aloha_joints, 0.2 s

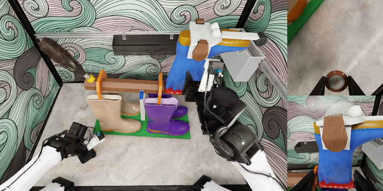R joints 36 57 87 -30 38 2, 268 -231 518, 100 -3 1, -3 -100 -4, 68. L joints -20 57 36 -52 8 30, 180 212 80, 23 -23 -95, -77 -63 -4, 38. Camera -127 -56 888, 64 1 -77, 0 -100 -1
[-0.357, 0.998, 0.635, -0.909, 0.134, 0.531, 0.41, 0.637, 0.993, 1.520, -0.518, 0.665, 0.028, 0.72]

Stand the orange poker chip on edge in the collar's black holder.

[-0.448, 0.998, 0.668, -0.823, 0.132, 0.537, 0.38, 0.575, 0.914, 1.418, -0.579, 0.460, 0.124, 0.63]
